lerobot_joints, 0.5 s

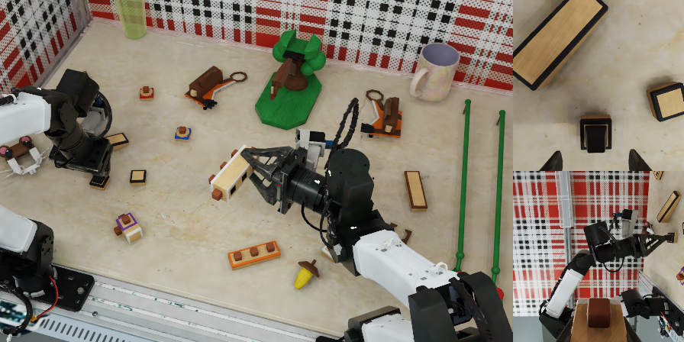R joints 35 56 20 36 -39 91, 192 -41 238, 27 96 0, -1 0 -100, 31. L joints -2 70 40 -43 0 -2, 239 298 56, 28 -1 -96, 0 -100 1, 53. Camera -397 -216 952, 62 17 -77, 27 -96 0
{"right_j1.pos": 34.7, "right_j2.pos": 55.9, "right_j3.pos": 20.0, "right_j4.pos": 36.3, "right_j5.pos": -39.3, "right_j6.pos": 91.3, "right_grip.pos": 33, "left_j1.pos": -1.7, "left_j2.pos": 70.4, "left_j3.pos": 39.7, "left_j4.pos": -43.3, "left_j5.pos": 0.2, "left_j6.pos": -1.9, "left_grip.pos": 56}

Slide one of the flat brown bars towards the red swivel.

{"right_j1.pos": 34.7, "right_j2.pos": 55.9, "right_j3.pos": 20.0, "right_j4.pos": 36.3, "right_j5.pos": -39.3, "right_j6.pos": 91.3, "right_grip.pos": 0, "left_j1.pos": 7.4, "left_j2.pos": 91.6, "left_j3.pos": 66.0, "left_j4.pos": -50.4, "left_j5.pos": -1.9, "left_j6.pos": -9.3, "left_grip.pos": 56}
